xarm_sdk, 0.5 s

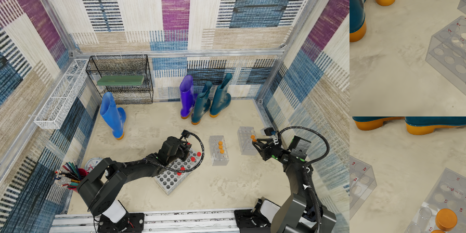R 298 -348 165, 79 38 -48, 46 -89 5, 28. L 319 -13 126, 62 -63 -47, -69 -72 5, 20. Camera -107 58 887, 63 -1 -78, -3 -100 -1
right.set_servo_cartesian([298.2, -347.6, 165.1, 174.4, -61.1, 32.3])
right.set_gripper_position(255)
left.set_servo_cartesian([319.1, -12.8, 126.0, 173.7, -62.0, -37.9])
left.set_gripper_position(186)

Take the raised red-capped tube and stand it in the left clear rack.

right.set_servo_cartesian([299.7, -280.7, 230.6, 179.0, -60.5, 42.8])
right.set_gripper_position(330)
left.set_servo_cartesian([316.9, -12.2, 171.5, 174.6, -60.4, -38.7])
left.set_gripper_position(148)
